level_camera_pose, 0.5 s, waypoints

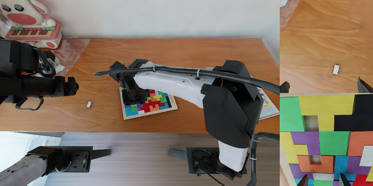R -31 536 195, -7 100 -2, 98 7 17, 41. L -297 404 210, -3 90 44, 100 0 8, 91. Camera 558, 0 91 42, 100 0 0
R492634299493600498598507517041 L426601303497590544600500508091

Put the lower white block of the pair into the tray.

R492632299492600499598508517040 L426601303497589545600500508092
